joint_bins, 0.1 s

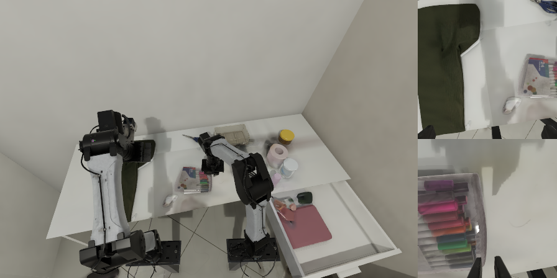R joints 26 111 83 -63 0 29, 318 -46 73, -2 -1 -100, -6 -100 1, 13. L joints 14 75 97 -83 6 11, 272 248 321, 48 2 -88, 2 -100 -2, 95. Camera -122 0 883, 64 -3 -77, -3 -100 2

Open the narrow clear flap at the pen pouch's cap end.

128 129 127 130 128 128 36 128 128 128 128 128 128 255
